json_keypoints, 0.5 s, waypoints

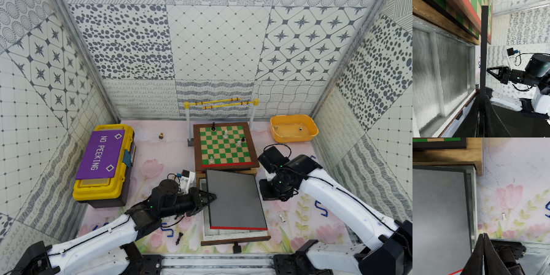R 204 -187 168, 12 4 -99, 7 -100 -3, 0. L 179 24 204, 32 -89 -33, 2 -34 94, 6. Camera -99 49 879, 63 -1 -78, 0 -100 1
{"right": {"points": [189.3, -191.3, 286.7, 203.6, -177.0, 168.0, 205.0, -196.9, 167.5]}, "left": {"points": [140.5, 130.2, 243.1, 179.4, 19.2, 216.1, 178.9, 27.9, 191.8]}}

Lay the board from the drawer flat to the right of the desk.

{"right": {"points": [186.7, -194.5, 290.3, 202.2, -183.3, 171.4, 203.5, -203.5, 171.4]}, "left": {"points": [139.9, 130.8, 241.0, 179.0, 21.3, 209.5, 178.4, 28.3, 190.8]}}
